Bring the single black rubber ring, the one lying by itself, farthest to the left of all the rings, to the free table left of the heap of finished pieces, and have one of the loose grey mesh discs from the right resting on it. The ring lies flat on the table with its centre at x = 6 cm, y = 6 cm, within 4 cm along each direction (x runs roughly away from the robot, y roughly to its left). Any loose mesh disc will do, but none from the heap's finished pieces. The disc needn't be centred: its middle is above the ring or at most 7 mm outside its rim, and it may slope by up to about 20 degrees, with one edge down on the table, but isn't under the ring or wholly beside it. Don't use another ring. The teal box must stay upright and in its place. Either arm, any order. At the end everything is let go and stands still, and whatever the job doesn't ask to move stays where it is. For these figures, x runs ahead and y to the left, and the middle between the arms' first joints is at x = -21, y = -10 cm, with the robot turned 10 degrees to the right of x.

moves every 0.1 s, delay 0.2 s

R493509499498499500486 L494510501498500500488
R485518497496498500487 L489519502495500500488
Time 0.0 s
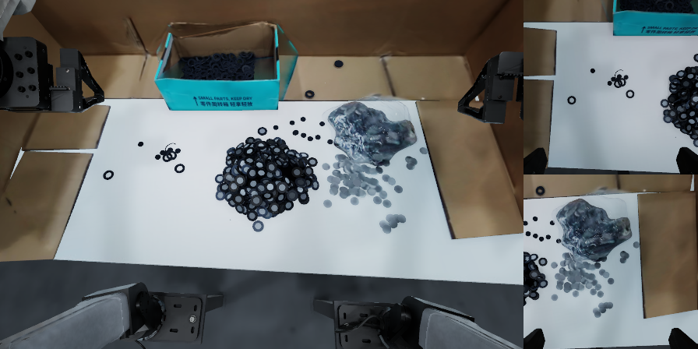C566 R572570303504590544600500491094 L430568309499588547600501499095

R472535495492497500480 L479538504491500500482
R464543493491497500486 L473549508489501500488
R460550493490498499480 L469560510487503500482
R460553494490499499486 L468563513488504500488
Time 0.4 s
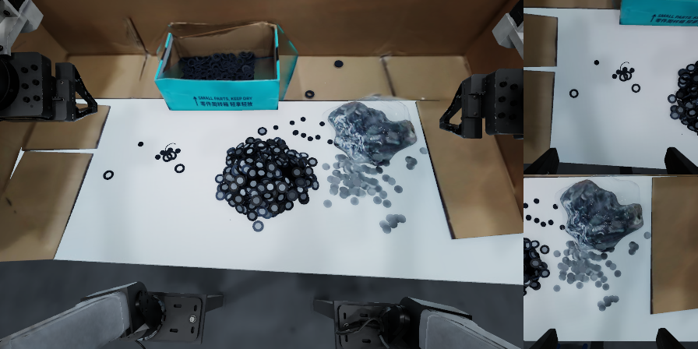C566 R563581301501594534600500498068 L425578308498593537600501503072

R462556496490500499480 L469564513488505500482
R463558498490501499486 L469565513489504500488
R465561500490501500483 L470566512489504501484
R465565501489501500489 L470568510488504502490
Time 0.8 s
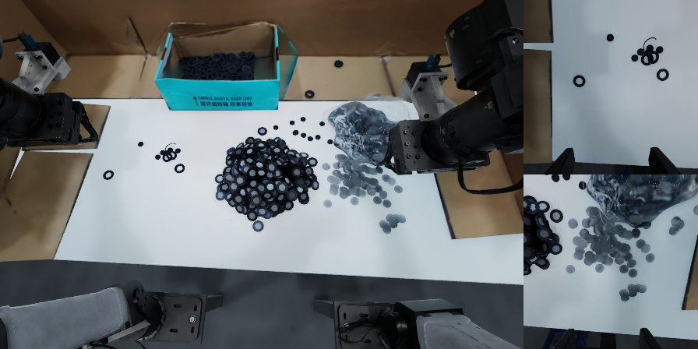C566 R549600297500598518600499505042 L415600310501598520600499502049

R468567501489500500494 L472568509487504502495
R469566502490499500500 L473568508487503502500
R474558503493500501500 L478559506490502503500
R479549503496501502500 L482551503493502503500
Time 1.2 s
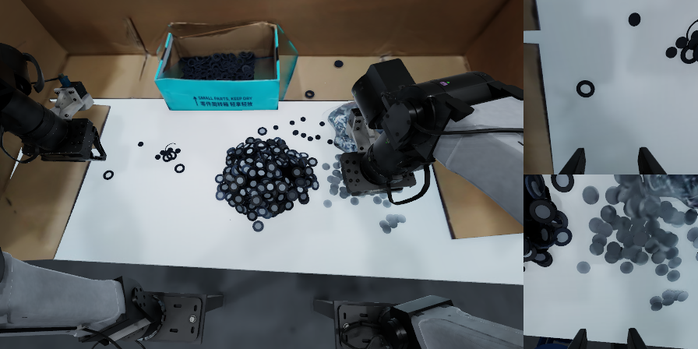C566 R538626294503600500599497510032 L406626312502600503600498500040

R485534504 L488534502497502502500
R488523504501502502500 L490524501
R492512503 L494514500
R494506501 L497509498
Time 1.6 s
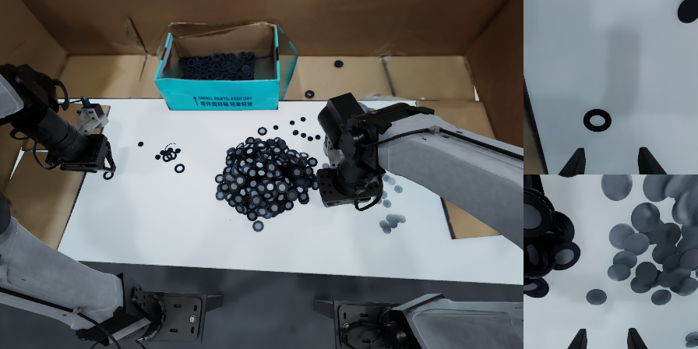C566 R534636295502600498600498510032 L403636313501600500600499499040

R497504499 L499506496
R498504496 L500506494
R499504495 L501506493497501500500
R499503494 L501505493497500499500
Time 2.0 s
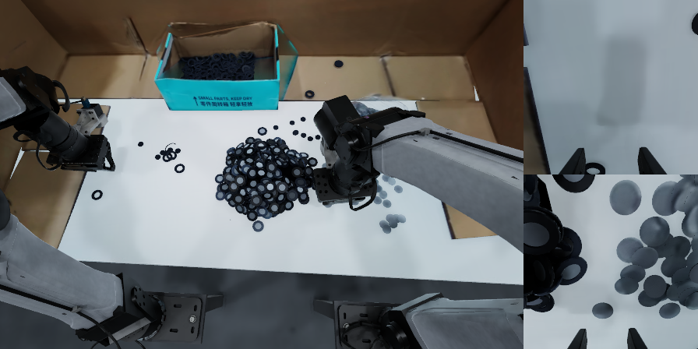C566 R533637296502600500600498509032 L402637314500600501600500499040

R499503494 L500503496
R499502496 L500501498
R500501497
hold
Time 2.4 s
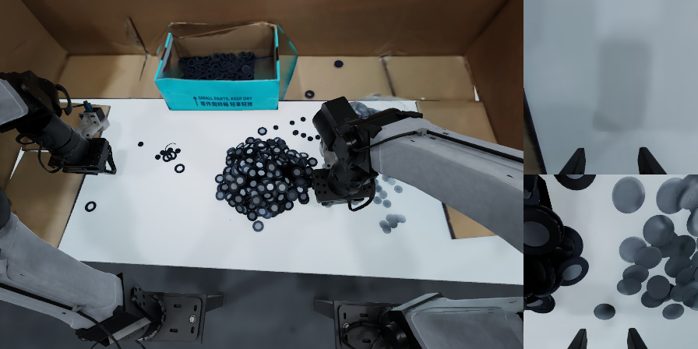C566 R533638295501600499600499509032 L402639313500600499600500499040

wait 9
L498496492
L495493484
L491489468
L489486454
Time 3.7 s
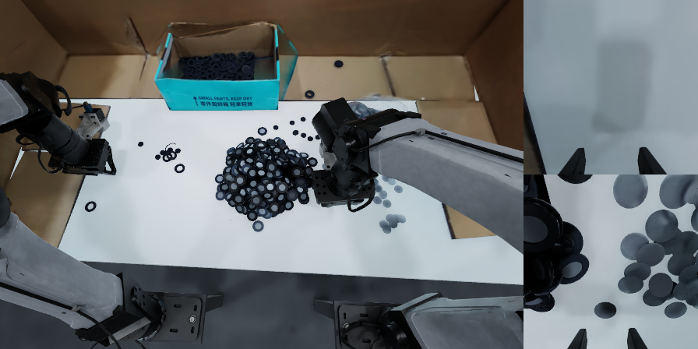C566 R533638295501600498600499509032 L401639312501600499600499499040

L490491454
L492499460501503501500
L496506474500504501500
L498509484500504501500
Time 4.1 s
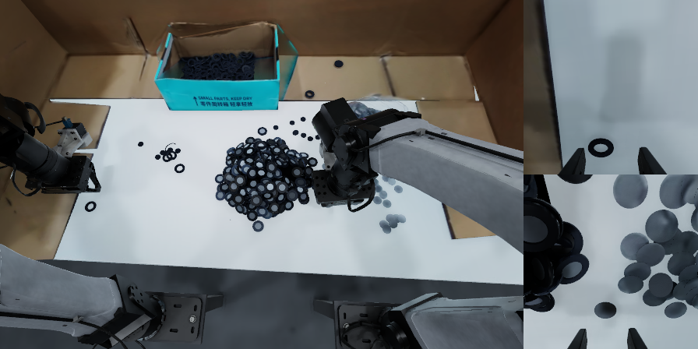C566 R533638295501600498600499509032 L397636298501600499600499502040

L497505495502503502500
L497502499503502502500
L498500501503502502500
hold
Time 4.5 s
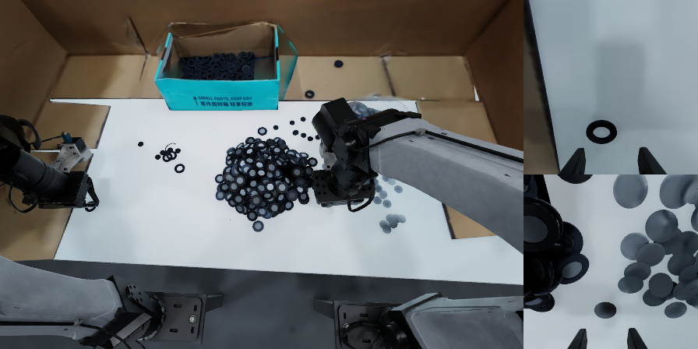C566 R533638295501600498600499509032 L397638294501600498600499500040

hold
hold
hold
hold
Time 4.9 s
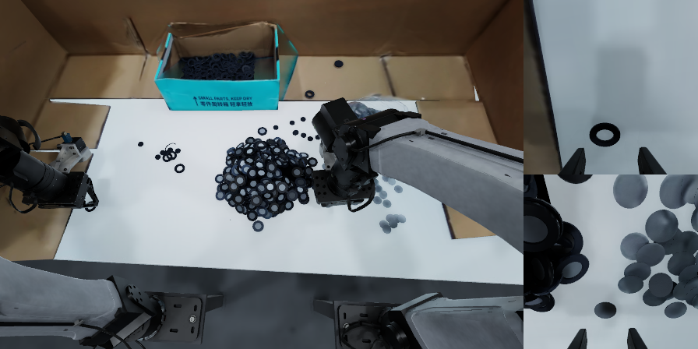C566 R533638295501600498600499509032 L397638294501600499600499499040

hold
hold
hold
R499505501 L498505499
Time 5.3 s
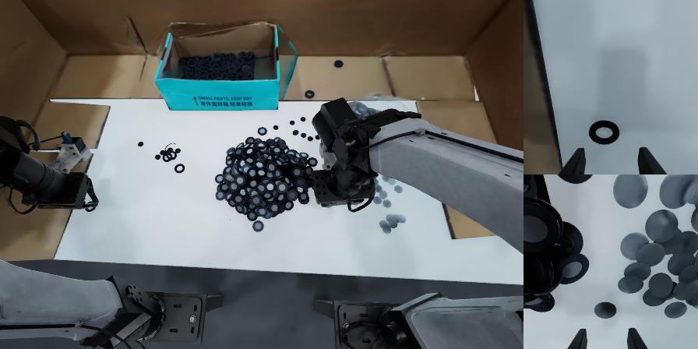C566 R533638295501600498600499509032 L397638293500600499600500498040

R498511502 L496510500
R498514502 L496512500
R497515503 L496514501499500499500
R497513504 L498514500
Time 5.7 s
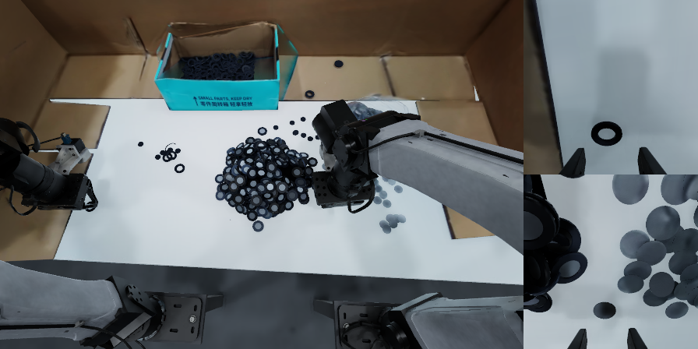C566 R533640294502600497600498509032 L396639293499600501600501498040

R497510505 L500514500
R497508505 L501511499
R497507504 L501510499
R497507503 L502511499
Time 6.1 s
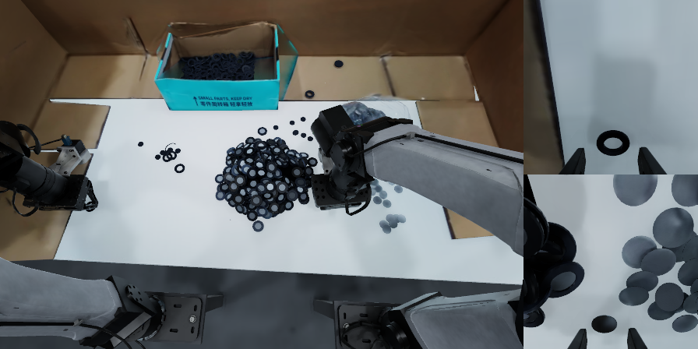C566 R533642295501600498600499509032 L395641294499600501600501499040

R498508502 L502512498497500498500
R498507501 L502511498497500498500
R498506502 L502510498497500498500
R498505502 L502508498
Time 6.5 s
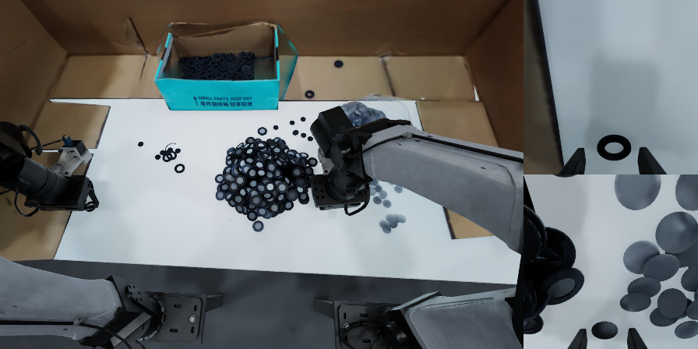C566 R533644295502600498600499509032 L395642294499600501600501498040

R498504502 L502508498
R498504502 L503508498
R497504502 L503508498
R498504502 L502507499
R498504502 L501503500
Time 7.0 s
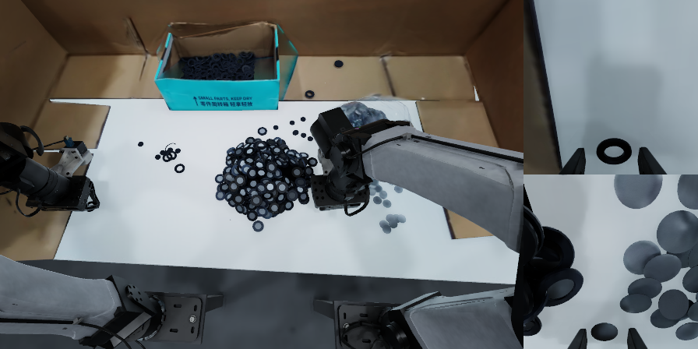C566 R533644295502600498600499509032 L395643294500600500600500498040

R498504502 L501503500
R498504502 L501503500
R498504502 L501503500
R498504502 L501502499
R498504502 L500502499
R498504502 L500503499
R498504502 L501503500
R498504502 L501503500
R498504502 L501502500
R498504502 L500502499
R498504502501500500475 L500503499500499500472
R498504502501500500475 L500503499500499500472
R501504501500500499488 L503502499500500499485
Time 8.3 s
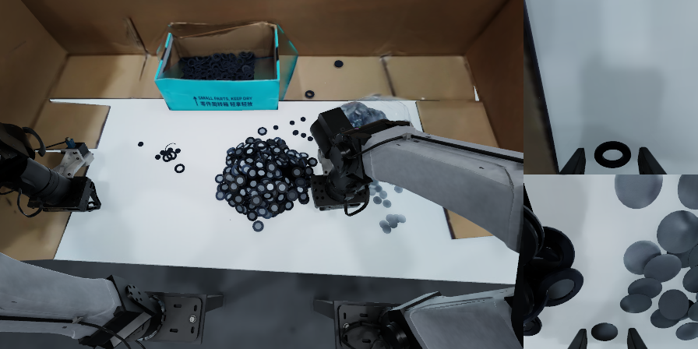C566 R532644295500600498600500509019 L394643294498600499600502499027

R502504500500501499489 L503502499499500498489
R502504500500501499489 L504502498499500498489
R502504501500501499489 L503502498499499499489
R502495501 L503494499
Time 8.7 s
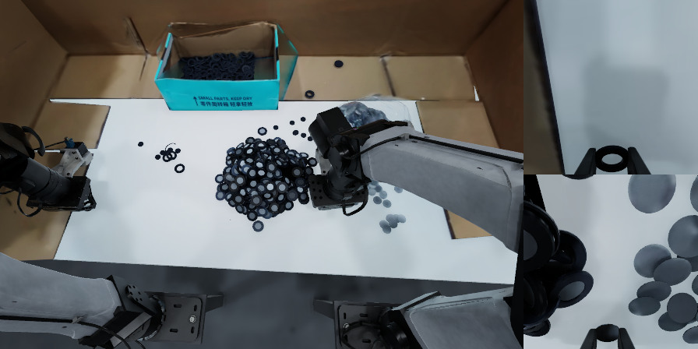C566 R531644295500600498600500509018 L394643294498600499600502499024

R502486500 L502485499
R502479500 L502478498
R501471502 L501471500
R501466504 L499467502
R501464503 L499464502
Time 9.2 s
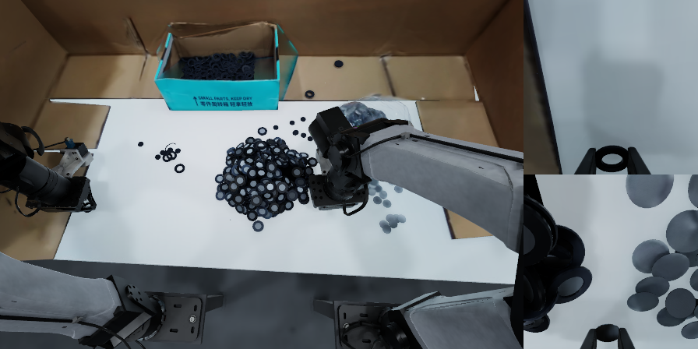C566 R532641295501600497600500509018 L395641293501600496600499499024

R502471501 L500470502503499501490
R502479499 L500476501503499501490
R502485498 L500483501503499501490
R502486500 L500484502503500502490
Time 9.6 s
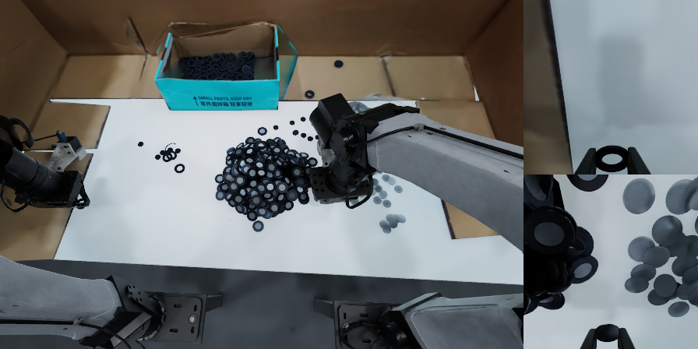C566 R531636295501600497600500509018 L395636293501600496600499499024

R501486502 L499484504504500502490
R501487503 L498484504504500502490
R500488503 L498486504504499502490
R500492502 L499491504
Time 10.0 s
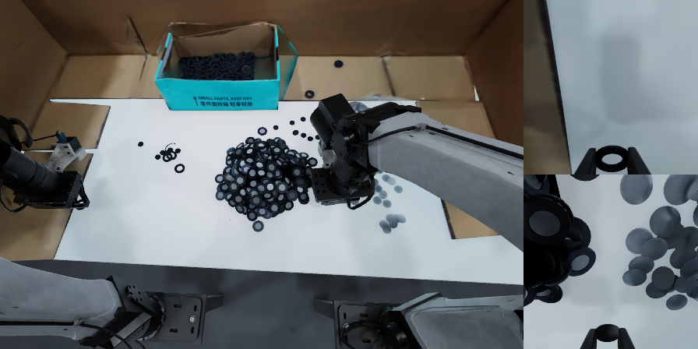C566 R532635295501600497600499509018 L395635293501600496600499499024

R501497500 L501497502
hold
hold
hold
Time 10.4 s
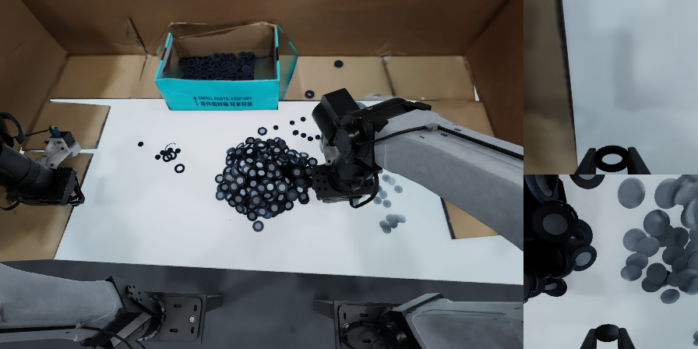C566 R532633295501600498600499508018 L395632293499600499600500499024

hold
L510501502
L520500502
L540501503
L555502501
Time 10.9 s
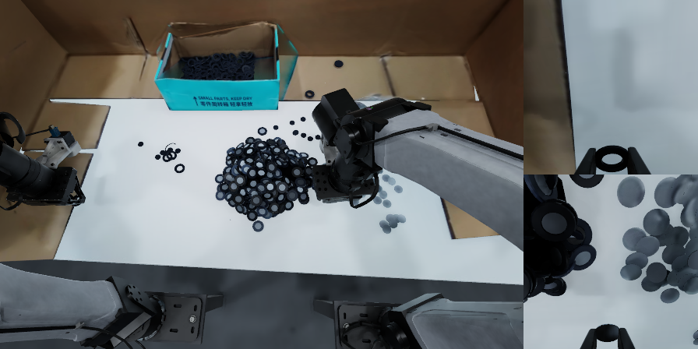C566 R532633295501600498600499508018 L396632294499600500600501499024

L565504500
L567505500499497500490
L567508500499495500490
L567510500498494500490
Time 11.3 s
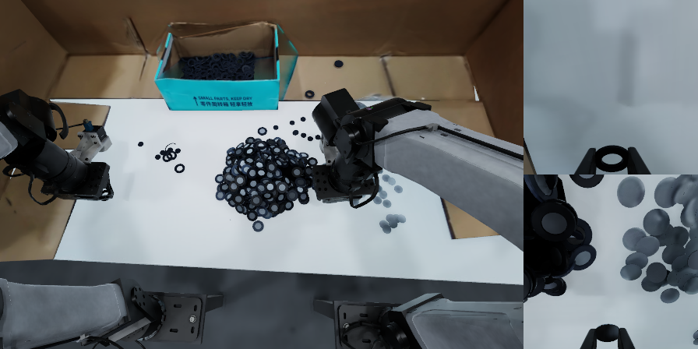C566 R532633295501600498600499508018 L416631296499600500600501494024

L562513500499492500490
L557515500499492500490
L545519500500491500490
L535522501500492501490
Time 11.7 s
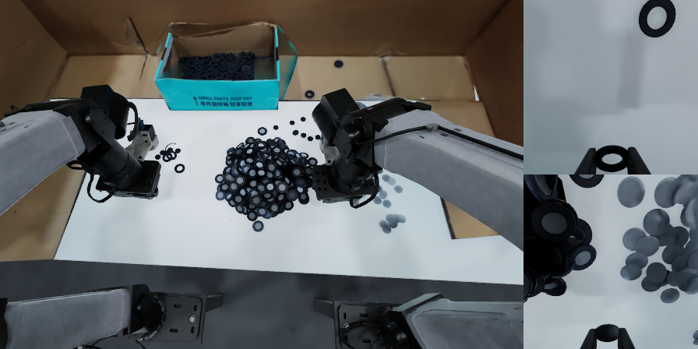C566 R532633295501600498600499508018 L439633297500600499600500492024

L520525500499492501490
L510526499498494501490
L502523499499496501490
L499520499499497502490
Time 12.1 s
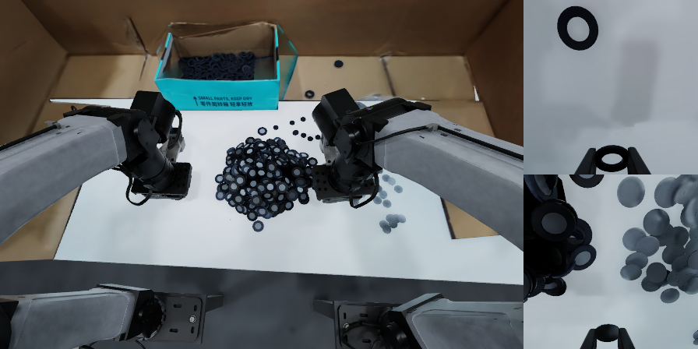C566 R532633295501600498600499508018 L449637297500600499600500497024

L499517498
L499515497
L499513496499500502516
L498511495498501502516
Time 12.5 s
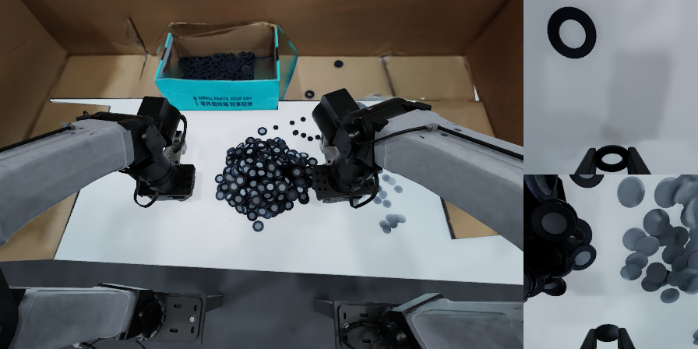C566 R532633295501600498600499508018 L449640298500600500600500500024

R491499493 L498508495498501502512
R482498486 L498505495
R464496476501495501490 L494493494
R452494468502491502490 L490480494
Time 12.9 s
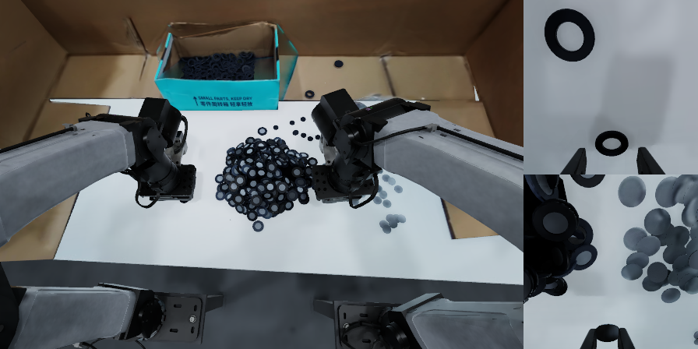C566 R530633294501600499600499509018 L449641298500600500600500500038

R442495467502486503490 L473465492499496502500
R437496470503484503490 L458455490500492502500
R432498480503483504490 L442459482498488502500
R427499490504483504490 L437467476495488502500
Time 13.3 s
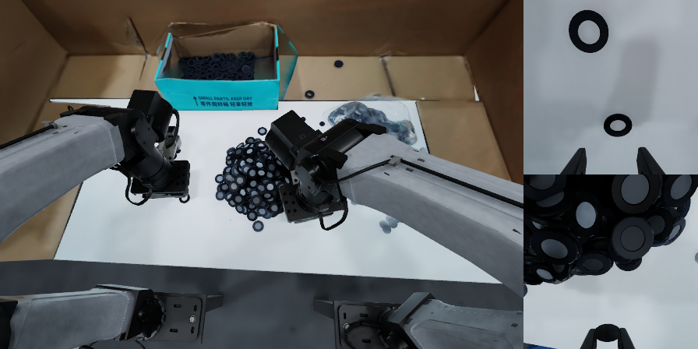C566 R512631284499600501596500528018 L443631299501600503600499507038

R424502502505482504490 L434477472494489501500
R424504507505481504490 L434481473494490501500
R425505515505480504490 L440485477495492500500
R426506521506478504490 L446487481496494500500
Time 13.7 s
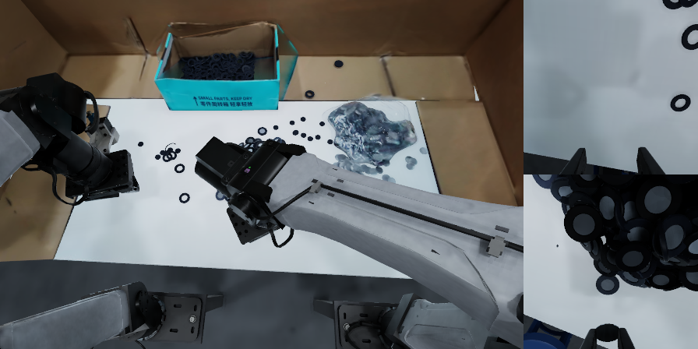C566 R488630281494600504588503548018 L421621293500600502596499529038

R430508527506476504490 L461494486496498500500
R434510530506475503490 L472500488496500500500
R445511528504479502490 L486503492496503500500
R455511525503484500490 L493504495496504500500
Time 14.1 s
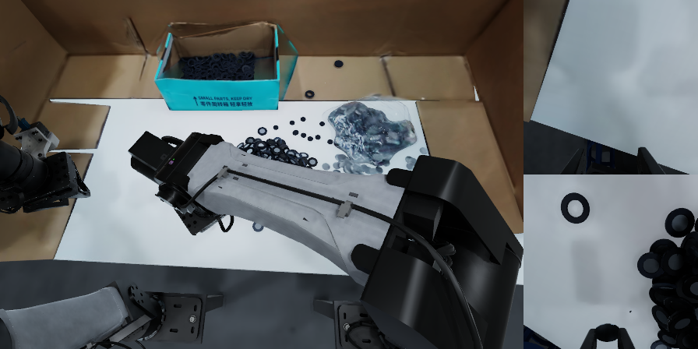C566 R461632291486599509574504567018 L405616288500600502592500540038

R473511515500489498490 L496504497497504500500
R484510509499493497490 L496504497497503500500
R495510502498496496490 L496504497497502500500
R500509499498497497490 L496504498497502501500
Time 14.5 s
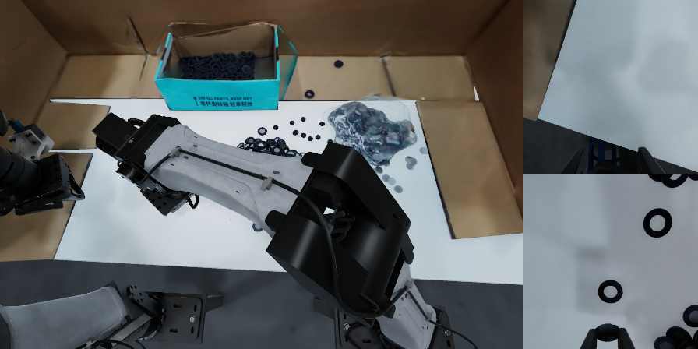C566 R450633298483598511568503574018 L405617288500600501592499538038

R502509497498498497490 L497503498497502501500
R501509498498498498490 L498502499
R501509498498498498490 L498501499
R500509498498498498490
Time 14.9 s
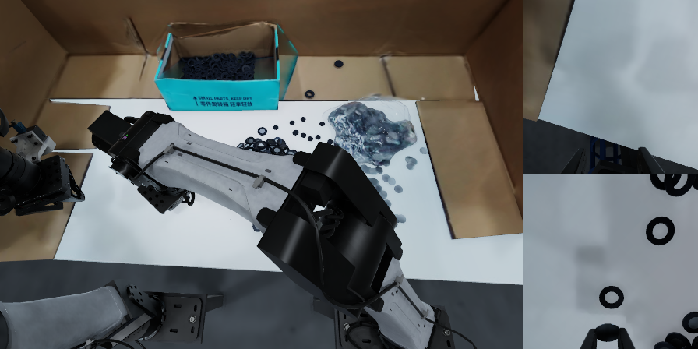C566 R450633297484598510567503574018 L404617288500600499593500537038

R500508498
R500506499
hold
hold
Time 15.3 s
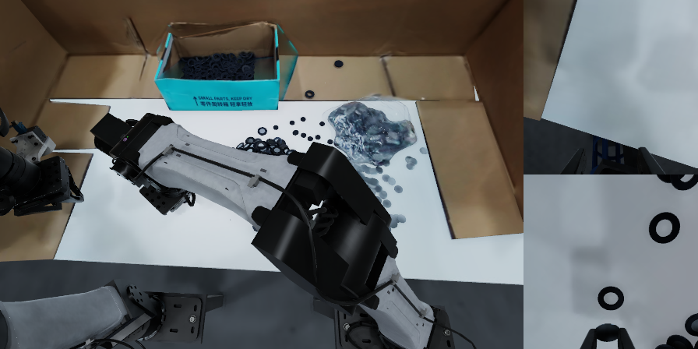C566 R451635297487599509566502575018 L404617287500600499593501537038

R499498500
R499499500
hold
R498505502
R497511504
R497516504
R496519504
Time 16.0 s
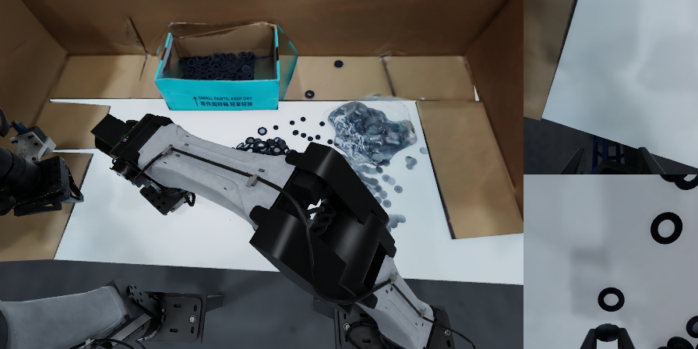C566 R450637297487599508566502575018 L404617287500600499593501537038

R497516504
R498514503
R500511502
R502511501
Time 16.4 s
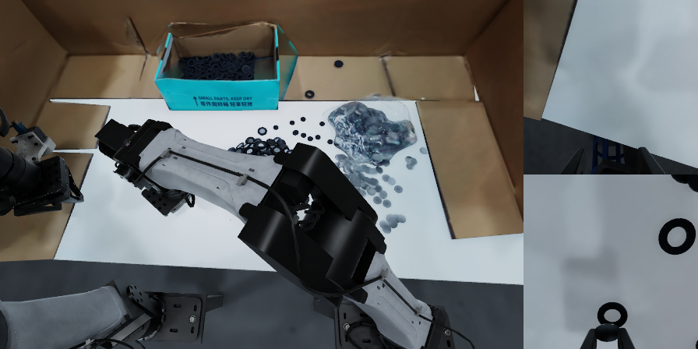C566 R449640298486599509565503576018 L404617287500600499593501537038

R503510500
R504510500
R504509500
R504509499
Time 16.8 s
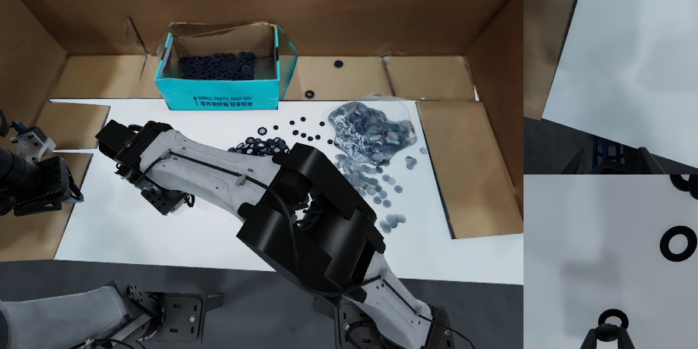C566 R448640298485598509565503576018 L404617287500600499593501537038

R503508500
R502504501
R501501501
hold
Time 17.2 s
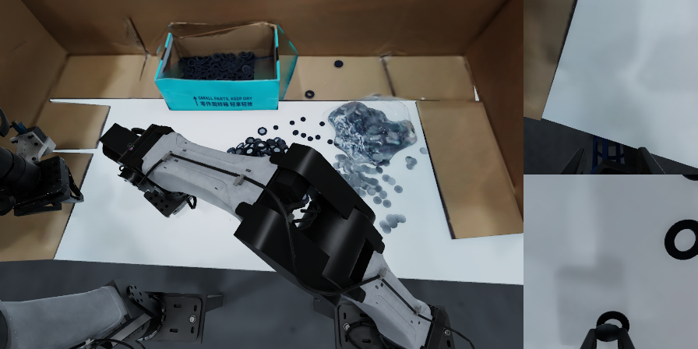C566 R449642298486599508565503576018 L404617287500600499593501537038

R501499501501500500514
R500498501501500500514
R500497501501500500511
R502497501
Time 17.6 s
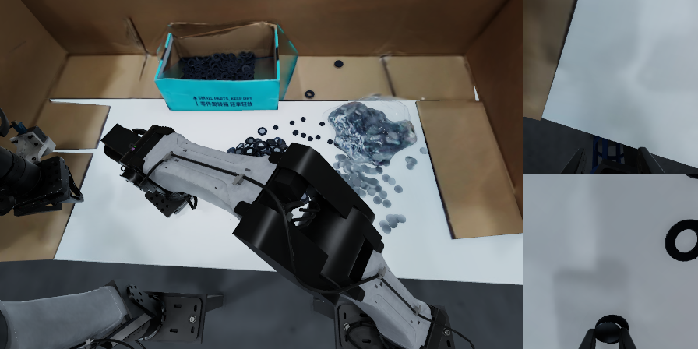C566 R449643298485599507565504576030 L404617287500600499593501537038

R504487500501501499513
R505477499501501500513
R507465498501500500507
R506453497
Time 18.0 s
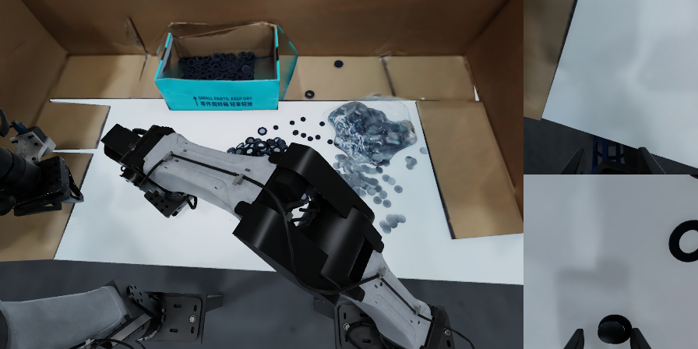C566 R450643297487599507565503576043 L404617287500600499593501537038

R504441498502500503500
R502434499503500504500
R501447500503500504500
R502463499502500503500
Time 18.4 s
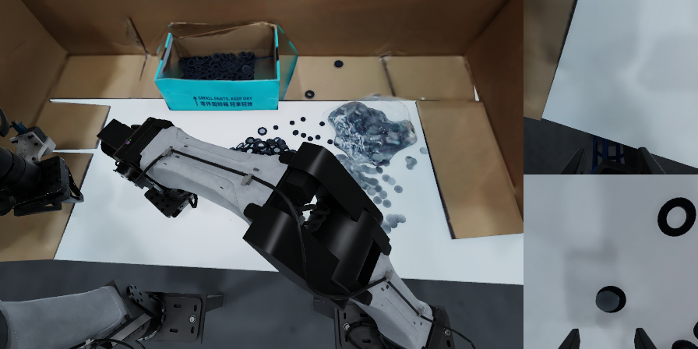C566 R451632297487599507565503576043 L404617287500600499593501537038

R503478498
R501483499
R499482500
R499482501
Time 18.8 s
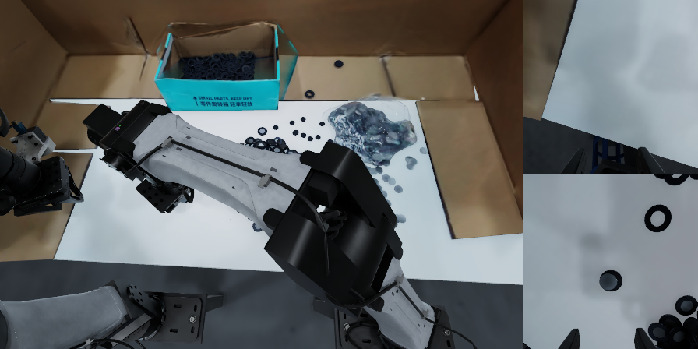C566 R452629296488599507565503576043 L404617287500600499593501537038

R498482501502500503500
R497484502502500503500
R497488502
R498496501
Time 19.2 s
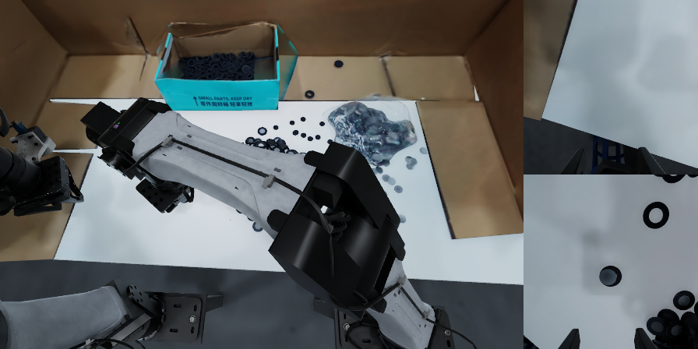C566 R452625296486599508565503576043 L404617287500600499593501537038

R500502500
R501504499
R501504500
R500504500
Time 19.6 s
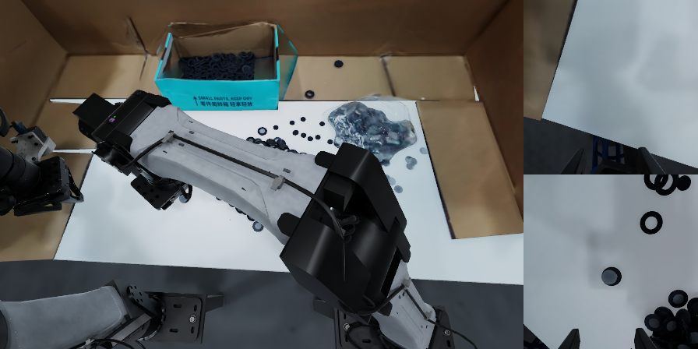C566 R452624296485599509565503576043 L404617287500600499593501537038

R500504500
R500504500
R500504500
R500504500
R500504500
R500503500
R500503500
R500503500
R500503500
R500503500
R500503500
R500503500
R500503500
R500503500
R500502500
hold
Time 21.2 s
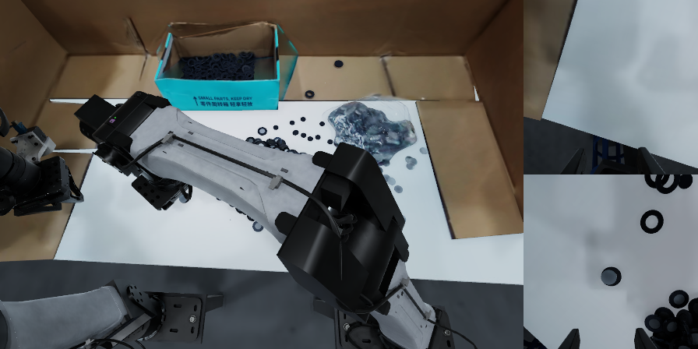C566 R452625296486599508565503576043 L404617287500600499593501537038

done
